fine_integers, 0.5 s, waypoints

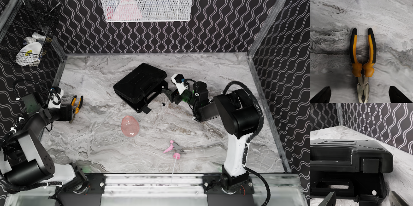R 437 -73 97, 65 74 -18, 75 -66 2, 66. L 319 420 79, 63 -4 -78, -6 -100 1, 75. Camera -102 -22 852, 51 2 -86, 0 -100 -2
43742,-7318,9724,-18891,-8790,-15871,6587,31872,41952,7896,29354,-838,10347,7476

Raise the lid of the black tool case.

43291,-8174,6405,-18964,-8333,-15777,5303,31843,41891,7882,29353,-837,10328,7534
